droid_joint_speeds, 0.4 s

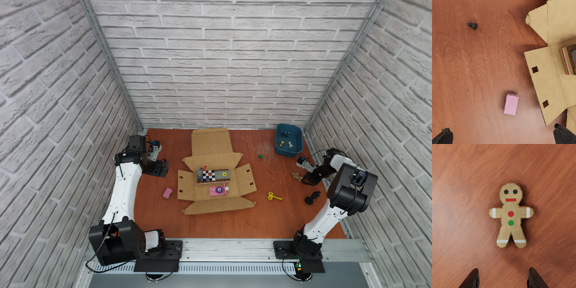R joints -29 109 73 -51 -14 -69, 328 -439 42, 16 19 -97, 65 -76 -5, 45. L joints 10 74 70 -62 8 18, 294 327 203, 41 -7 -91, -17 -99 0, 85. Camera -124 64 901, 63 -1 -78, 0 -100 1

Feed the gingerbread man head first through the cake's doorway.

[0.00, 0.02, 0.03, -0.03, 0.01, -0.01, 0.52, 0.00, 0.00, 0.00, 0.00, 0.00, 0.00, 0.10]
